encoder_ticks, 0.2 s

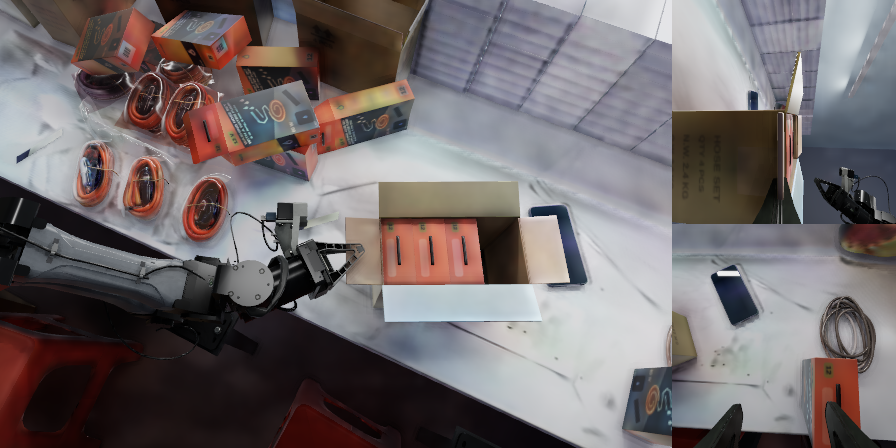R joints -48 64 72 -74 -29 -45, 215 -434 244, 60 7 -80, 7 -100 -4, 61. L joints -70 59 14 37 -32 -91, 193 55 179, 79 -60 -12, 6 -12 99, 2. Camera 2 -2 805, 32 15 -93, 43 -90 0
1505,2778,2872,1201,1715,1541,61,1255,2723,2211,2465,1683,1014,2

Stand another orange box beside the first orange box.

1587,2731,2851,1215,1759,1652,60,1255,2723,2211,2465,1683,1014,0
